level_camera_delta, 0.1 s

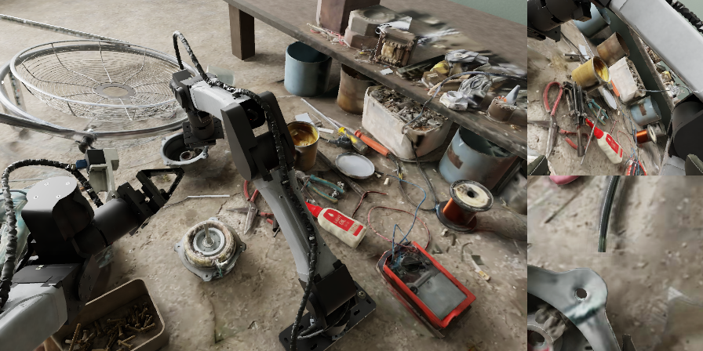R -161 649 694, -5 95 31, 97 -2 22, 11. L -168 451 383, 58 17 80, 52 -83 -20, 93. Camera 702, 0 74 67, 100 0 0

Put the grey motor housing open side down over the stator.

R517435489501495504489 L507495527496501482500
